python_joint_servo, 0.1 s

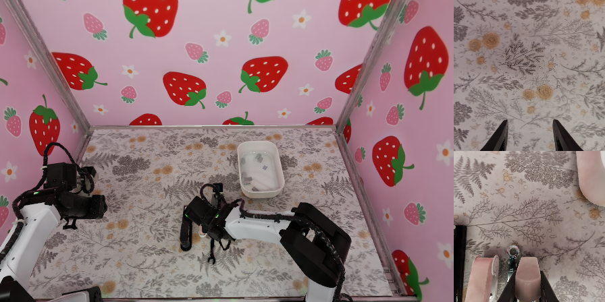R joints 57 102 61 -28 29 50, 275 -36 62, 57 -1 -82, 1 -100 2, 22. L joints 10 70 53 -50 4 9, 272 344 141, 41 0 -91, 1 -100 0, 49. Camera -121 -59 885, 64 0 -77, -1 -100 0
right.servo_j([0.990, 1.781, 1.067, -0.496, 0.503, 0.873])
right.gripper.move(0.022)
left.servo_j([0.173, 1.219, 0.929, -0.870, 0.062, 0.161])
left.gripper.move(0.049)

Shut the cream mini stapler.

right.servo_j([1.068, 1.742, 0.923, -0.195, 0.762, 0.880])
right.gripper.move(0.012)
left.gripper.move(0.050)
